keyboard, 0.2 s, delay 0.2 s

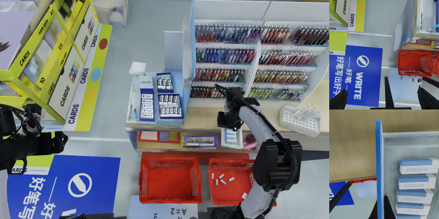R 289 806 368, -1 99 12, 98 3 -18, 3. L -375 564 207, -2 87 49, 100 -1 5, 92. Camera 871, 0 87 50, 100 0 0

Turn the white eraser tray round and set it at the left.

R> a8 w5 e8 x1
